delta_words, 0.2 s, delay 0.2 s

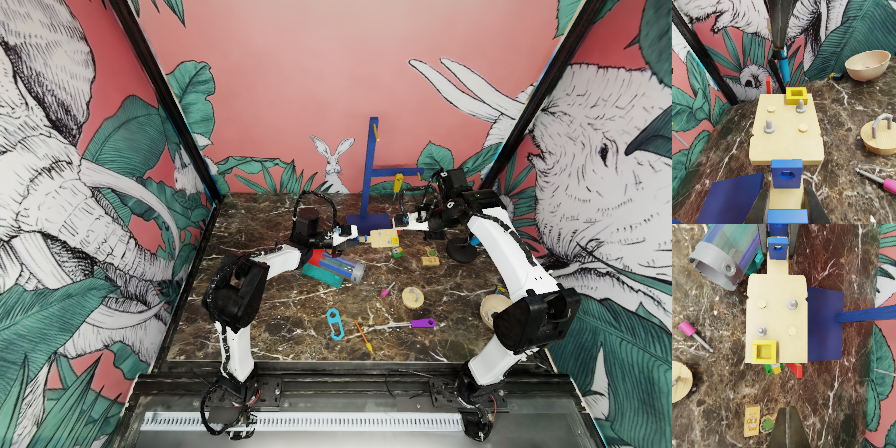R 220 639 487, -43 84 33, -6 -39 92, 0. L 75 702 495, 98 17 12, 5 35 -94, 20. Camera 886, 0 78 62, 100 0 0

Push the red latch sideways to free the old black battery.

R left 5 down 8 away 3 tipnear 1 L right 0 tipaway 0 close 20
